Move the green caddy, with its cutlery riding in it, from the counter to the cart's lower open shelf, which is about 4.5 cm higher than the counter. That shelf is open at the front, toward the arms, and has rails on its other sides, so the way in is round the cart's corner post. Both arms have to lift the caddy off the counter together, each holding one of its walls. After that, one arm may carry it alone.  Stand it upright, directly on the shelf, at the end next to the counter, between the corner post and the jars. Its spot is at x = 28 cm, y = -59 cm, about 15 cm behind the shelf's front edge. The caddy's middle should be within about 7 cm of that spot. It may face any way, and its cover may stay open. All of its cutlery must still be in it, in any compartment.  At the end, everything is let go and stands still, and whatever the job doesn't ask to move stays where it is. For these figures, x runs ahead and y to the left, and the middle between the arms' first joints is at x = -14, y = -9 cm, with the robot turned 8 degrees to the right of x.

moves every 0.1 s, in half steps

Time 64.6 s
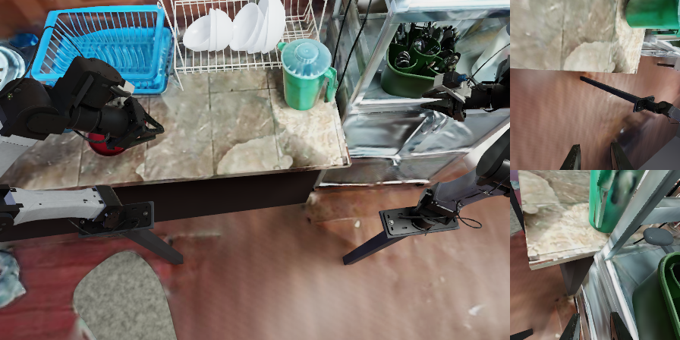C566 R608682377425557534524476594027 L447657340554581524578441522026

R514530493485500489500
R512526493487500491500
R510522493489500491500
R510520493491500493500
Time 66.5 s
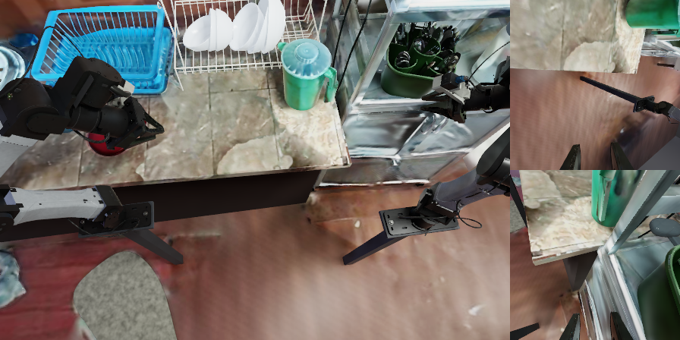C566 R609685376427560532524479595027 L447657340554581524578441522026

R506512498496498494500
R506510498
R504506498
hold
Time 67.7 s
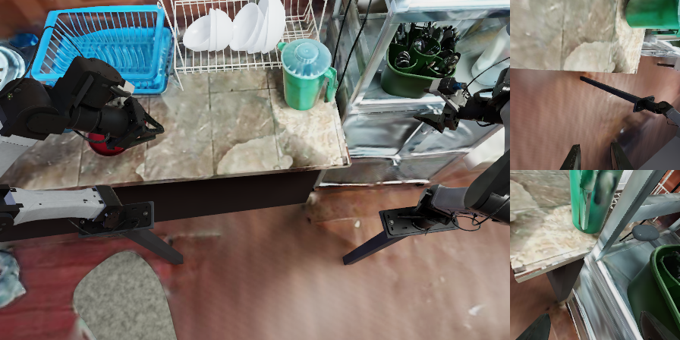C566 R606682376431551552543470585075 L447657340554581524578441522026

R453460491499530542500
R453464489495526542500
R455470489493524541500
R457474491491524541500
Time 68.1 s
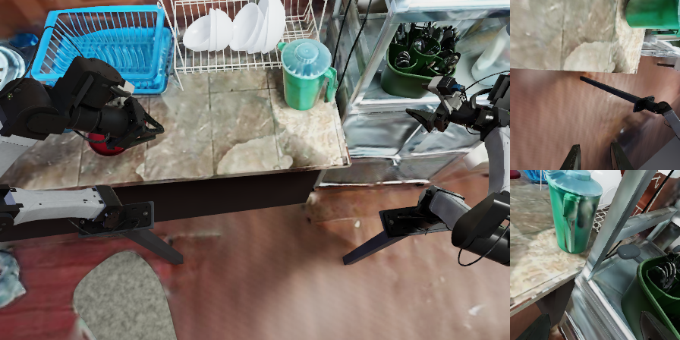C566 R601677376433536565557470576075 L447657340554581524578441522026

R459478493491526541500
R464482497491530539500
R466484503491534541500
R469484510493540543500
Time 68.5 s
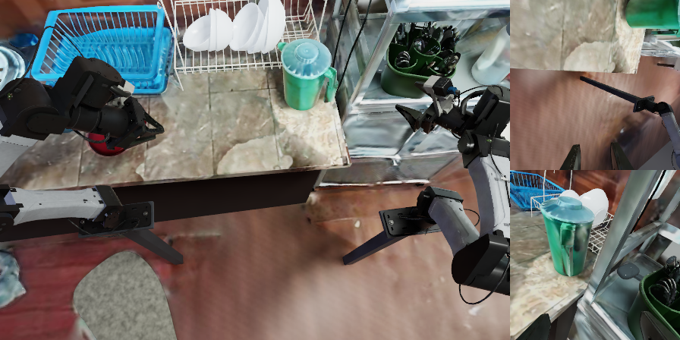C566 R593673375435522573569475568075 L447657340554581524578441522026

R473486518493542543500
R482488523495546540500
R490486531499548538500
R497486534501550536500
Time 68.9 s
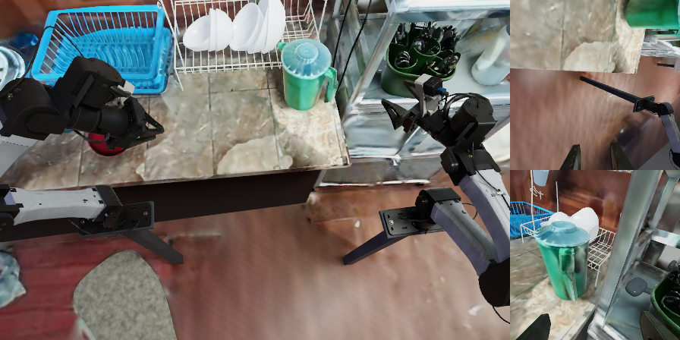C566 R585670377443510581580485558075 L447657340554581524578441522026

R497484540503552534500
R497486546505552534500
R497494562502550530500
R497498572500548528500
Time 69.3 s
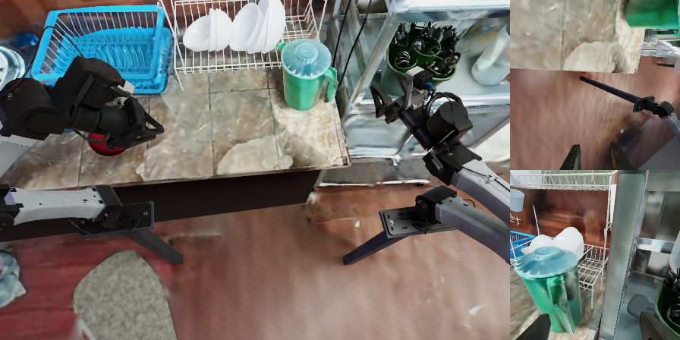C566 R579667384457498590590495543075 L447657340554581524578441522026

R500500578497536520500
R501488572499526514500
R500462550507514512500
R495448542511508513500
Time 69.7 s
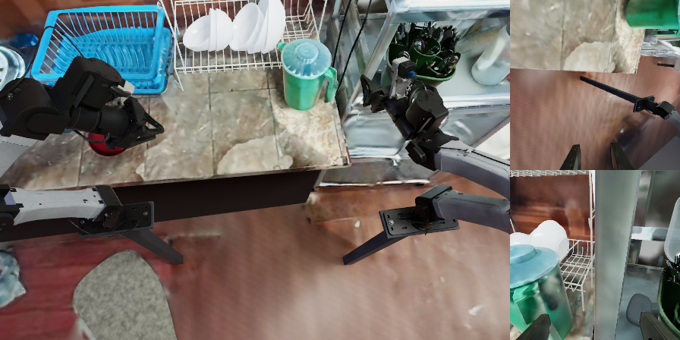C566 R577673395467503594594499533075 L447657340554581524578441522026

R495452536511506511500
R495456538509506509500
R498456532511504509500
R502456524511504509500
